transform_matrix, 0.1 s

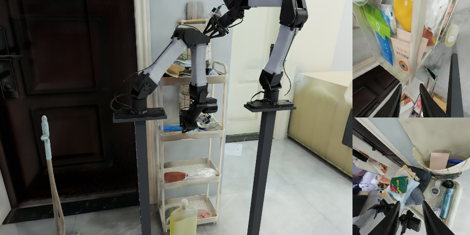R 309 -91 527, 49 64 -59, 40 -77 -50, 46. L 174 68 80, 55 24 -80, -81 -6 -58, 35. Camera -979 349 574, 92 -20 -34, -21 -98 0
right matrix: 0.775 0.400 0.489 0.309 -0.007 -0.768 0.640 -0.091 0.632 -0.500 -0.592 0.527; gripper: 0.046
left matrix: 0.190 -0.811 0.554 0.174 -0.968 -0.061 0.243 0.068 -0.164 -0.582 -0.796 0.080; gripper: 0.035

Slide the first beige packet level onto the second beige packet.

left matrix: 0.153 -0.663 0.733 0.171 -0.957 0.086 0.277 0.057 -0.247 -0.743 -0.622 0.138; gripper: 0.050
